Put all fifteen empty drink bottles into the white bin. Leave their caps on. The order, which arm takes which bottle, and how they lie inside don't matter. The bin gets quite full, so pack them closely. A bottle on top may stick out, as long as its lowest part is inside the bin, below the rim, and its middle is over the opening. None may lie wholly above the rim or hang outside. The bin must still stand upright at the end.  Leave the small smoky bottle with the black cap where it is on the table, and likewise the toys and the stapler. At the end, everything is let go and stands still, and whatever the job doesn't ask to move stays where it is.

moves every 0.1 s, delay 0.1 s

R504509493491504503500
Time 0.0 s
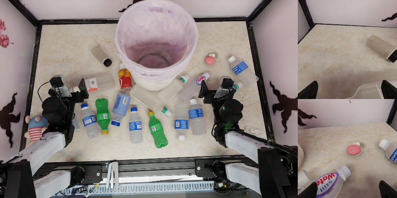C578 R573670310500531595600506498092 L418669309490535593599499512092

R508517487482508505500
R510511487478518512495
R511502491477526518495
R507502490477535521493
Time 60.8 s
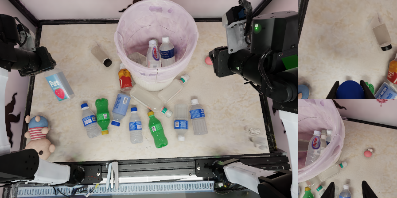C578 R553609309487578561597499523041 L413636316496593538594491532030

R513590484466502502500 L533420554538500499490
R501594479464498505504 L535417548538501497490
R495593474463496507500 L537416542537501495490
R491588465463495508500 L540411535537501493490
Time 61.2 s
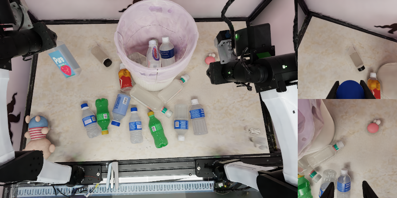C578 R557639303487595528598508518044 L425613331499573569595479524030

R490582459463495509500 L542408530538502492490
R494566462470496506500 L545408524537503489490
R500552468476498503500 L547408518536505488490
R502530480485499501500 L554410512534507485490
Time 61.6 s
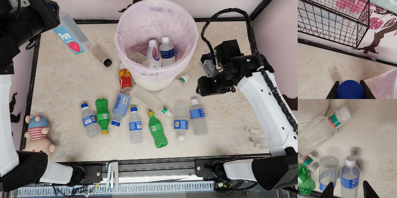C578 R555661292482598497597518516044 L438590338507548587594467511030

R503517489491499501500 L560414507532509483490
R502510493494498500500 L570435505525512483490
R503510493494498500500 L576453505519514484490
R503510493494498500500 L577484508509514488490
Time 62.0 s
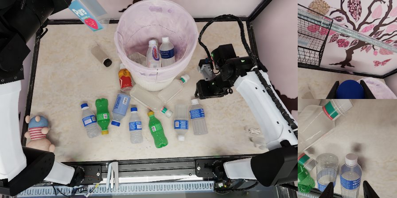C578 R555663291481598495597519515044 L458572340522526594588454492030

R503510493494498500500 L574506511503513491490
R502508493495499500500 L557515510500510495490
R502505493496499500500 L542513508500508497490
R501502495 L524497503504505497490
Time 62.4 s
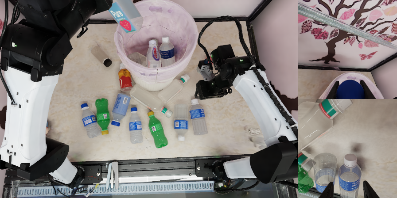C578 R556665291481598492597520516044 L477581343533530590585450485030

R501501497 L512484499506503497490
L507477497508501496490
L506477497508501496490
L506479498507501496490
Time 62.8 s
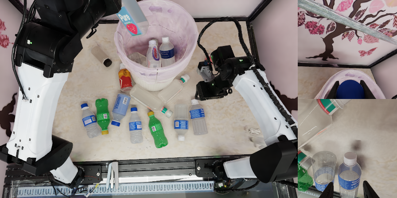C578 R556665290481598490597520516044 L480584344535532588585450484030

L505479498507501496490
L504480498506501497490
L503483498506501497490
L503486498504501498490
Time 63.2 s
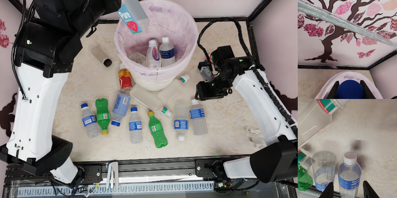C578 R556665289481598490597520516044 L481580344535527590584449482030

L502494498
L501497497
hold
hold
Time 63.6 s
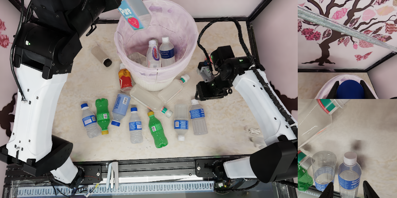C578 R556665289481598490597520516044 L481579344536525590584449481030

hold
L507508500498501500490
L515516501496502499490
L529532503492505500490
L539548507489506501490
R498504506502501500500 L543561510487506503490
R497508511505502501500 L542570512485505505490
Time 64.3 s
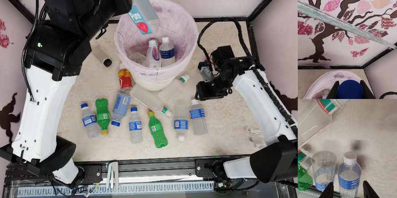C578 R556665289481598490597520516044 L490583343541528587582447478030

R496517512506503501500 L537570510486505506490
R495524513506504501500 L532567507486504506490
R494529510506504501500 L528566505486503507490
R493532509505504501500 L527570503486503508490
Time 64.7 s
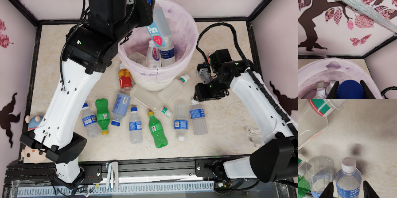C578 R556672290481598491597520514044 L504600344546539580582447479030

R493531505504503501500 L524575502485502510490
R492528504503502501500 L521575501485502510490
R492521503503501501500 L516577500485501511490
R493515502502500500500 L512579500485501512490
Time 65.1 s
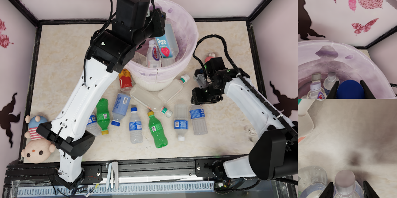C578 R555682288481598490597520512044 L512616343547550573584450480030

R494509501501500500500 L507574500486500512490
R495506499500500500500 L504567500488500512490
R496504499 L501555500490499510490
R497502500 L499545501492499508490
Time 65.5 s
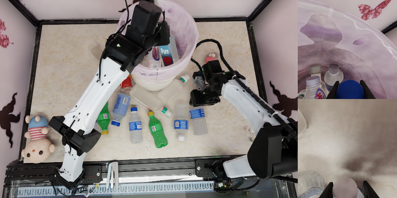C578 R555685287481598489597520512044 L516629343545559567587454483030

R497501502 L497536501494499507490
R496500503 L496532501495499507490
R496500503 L496531502495499506490
R496500503 L496529502495499506490
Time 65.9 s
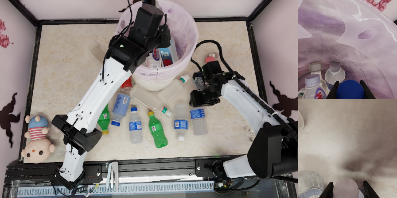C578 R555685286481598489597520512044 L516631343544560566587454483030

R497500503 L496528502495499506490
R498500502501500500460 L496528502495499506514
R499500501500500500460 L496525501496499505512
R500500501500500500469 L496516501498499504511
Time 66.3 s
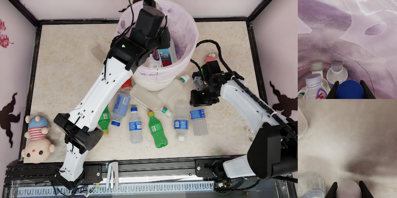C578 R554685287481598490597520512029 L516636343542564565589456485041

R500500500500500500472 L497507500
R500500500500500500472 L498498501
R500500500500500500472 L499497500
R501499497498499499490 L499497500
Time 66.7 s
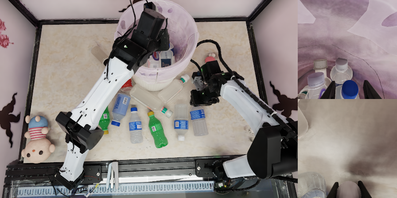C578 R554685287481598490597520512029 L515639343540565564590458486041

R502497493497499499490 L499497500501501500500
R505490487494498499490 L497492499502501501500
R507482483492498498490 L496486498503502502500
R510461482491499498490 L491471496506503503500
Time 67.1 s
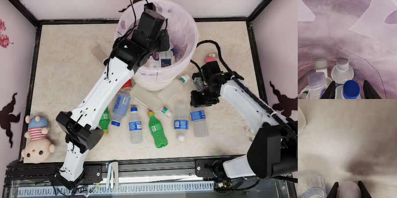C578 R554685285481597487597520511029 L515639343540566564590460485041

R512442483492500499490 L487457493509504504500
R509427486496500499490 L483442487511506505500
R505419486500501499490 L479428482513507505500
R500431493505500500490 L474420472514511508500
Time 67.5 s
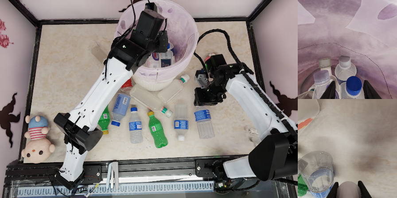C578 R555668284482597483598520510029 L513635340539566564592468478041

R499448500508499501490 L470422465513513511500
R499470498505499500490 L465433451510518516500
R500483497 L461445439506521521500
R502488495 L460463430501523523500
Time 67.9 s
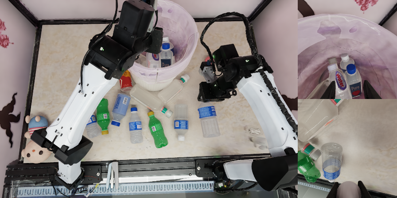C578 R554657285481597488597520511029 L504614329540564566591484461041

R502489497 L460478426497524524500
R502489498 L470488443497517517500
R502489498 L481491461497510509500
R502490498 L491495478498505503500
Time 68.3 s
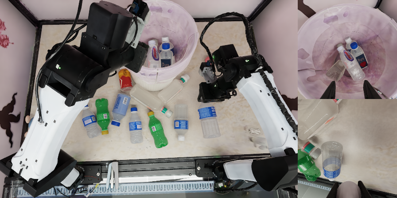C578 R555657285481597488597520511029 L494606312537571560585500447041

R502491499 L496497487498503500500
R502495500 L498496490
L498492491
R501502500 L499490491
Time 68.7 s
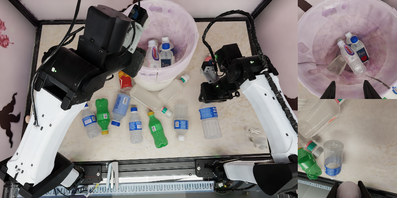C578 R555654284481598490597520512029 L494608311536573558584501446041

R501502500 L499490491
L499490492
L499493495
L500497498
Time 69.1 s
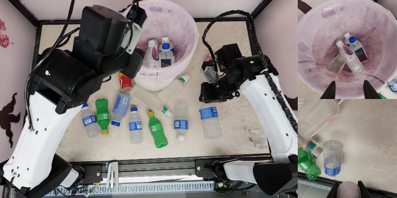C578 R555654285481598490597520512029 L493605309539572558583500444041

hold
hold
hold
L501500502
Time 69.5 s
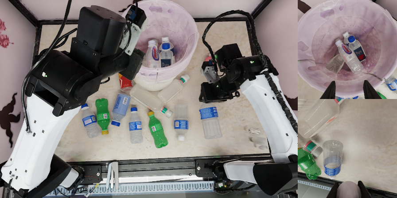C578 R555654284481598490597520512029 L493605308539572557583499444041

L501500502
L501501502
L501501502
L501501502
L501501502
hold
R504494516508500498490 L486498501499494500500
R509488531516500495490 L472496501498488500500
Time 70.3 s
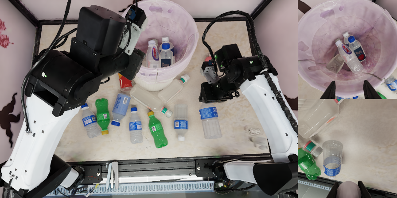C578 R555654285482598491597519512029 L493605308539572557583499444041

R512468551527500493490 L445495498495480501509
R512448566537500492490 L421495494493473502509
R510430570542500493490 L413509487487470503511
R508422567543499494490 L417524482482470504507
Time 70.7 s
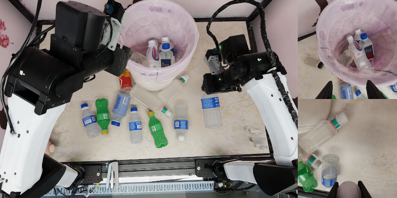C578 R557644300487597518598510515029 L475604309526575560593496464052

R504416558542498495490 L437551481475475503511
R499413553541497496490 L453571484469479503507
R495408545541496497490 L468583483465482502510
R491404540541495498490 L478585482465484500507
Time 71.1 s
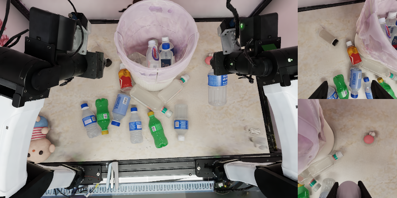C578 R558621315489584553598501518029 L458620305511589544599494488065

R486399532541495499490 L483590477463485500510
R484395527541495499490 L484592471461484500507
R481392520541495501490 L483587464461484501511
R479391515541494503490 L482582457461484502507
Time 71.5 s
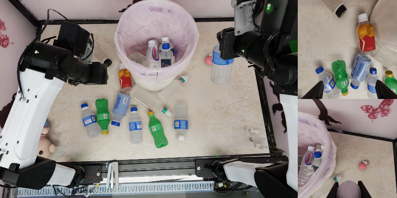C578 R554598322486564575597495523029 L453644301507599515600492503077

R470397511539492506490 L482564459467488503506
R460402509537490509490 L483549464474492504500
R444425512529486510490 L488526474483495503500
R431449519522483511490 L492513481489497503500
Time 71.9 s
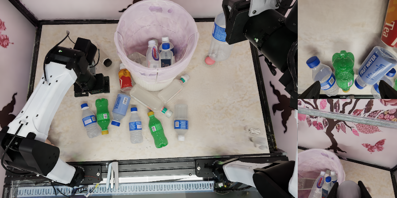C578 R542567322473531591595493530029 L449665292504599487599498515084

R428490527509484507490 L494506486492498502500
R428521531500485503490 L494506486492498502500
R446527526497490501490 L494506486492498502500
R462521519498493500490 L495506486492498502500
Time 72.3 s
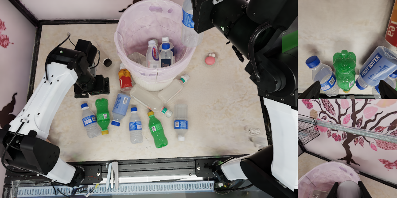C578 R521574330459532586589495545029 L449665292504599487599498516084

R481501511502497502490 L495506486493498502500
R490488505505498504490 L496504488494499501500
R493484503505498504490 L497502492496499501500
R493486503505498504490 L499500497
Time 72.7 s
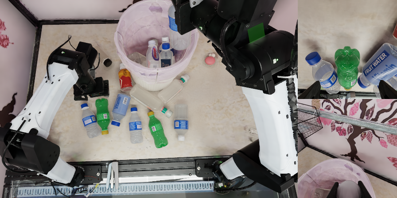C578 R518578332458534584589495546029 L447666289503598482598500517084

R493486503505498504490
R493490504504499503490
R493490504504499503490
R494491503504499503490
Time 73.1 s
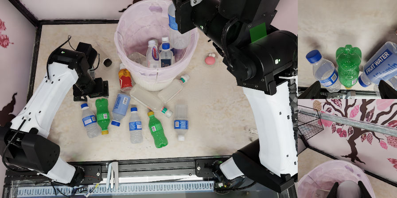C578 R517576332457532584588495547029 L447666288503598480598501518084

R496495503502499502490
R498498502
R499501501
R500502500
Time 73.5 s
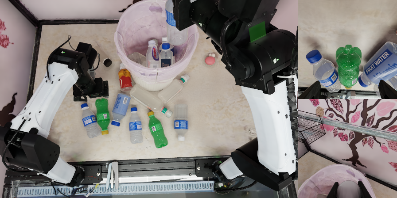C578 R516574333456529585588496547029 L447666288503598480598501518084

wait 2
R497511501497500498490
R493522503494499496490
R487541507490499494490 L502504506503500499500
R482558511486498491490 L503508511506500498500
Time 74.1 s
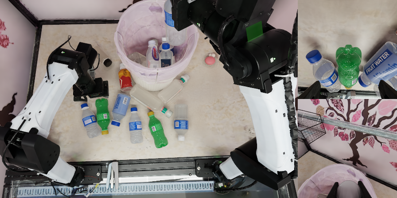C578 R514576333455530584588496548029 L447666288503598480598500518084

R483568511483498489490 L504518511506500498500
R485571510482499488490 L504526508506500498500
R489570506482499488490 L504532503505500499500
R491566502483499488490 L503535500505500499500
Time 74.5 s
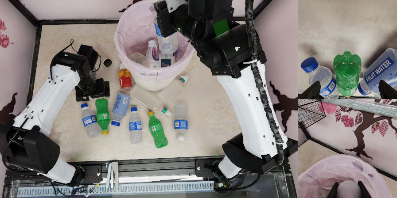C578 R507595337456547576586496551029 L447674289504598482598499518084

R493564499484499488490 L503531499504500499500
R495567498484499487490 L503526498503501499500
R496569497483499486490 L503518499503501499500
R497568496484499486490 L502516497501501499500
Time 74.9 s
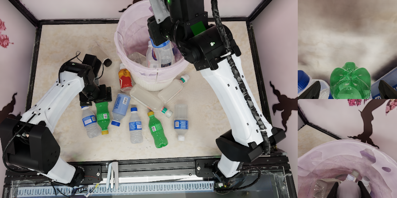C578 R504610338459559569584497553029 L447682286504598482598500519084

R499559496486499487490 L501511495500501500500
R501550495488499489490 L501508493499501500500
R503536496492500491490 L501505495
R503527497494500493490 L501503496
